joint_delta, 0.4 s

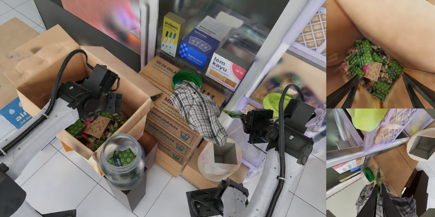R joints -40 50 62 -66 -30 63, 213 -377 671, 72 5 -70, -70 7 -71, 8. L joints -39 100 92 -54 -15 -24, 360 74 615, 53 -8 -85, -19 -98 -2, 90. Camera -81 -10 1297, 49 -15 -86, -16 -98 8

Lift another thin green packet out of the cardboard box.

R588554335579742762492 L535628464536413255501
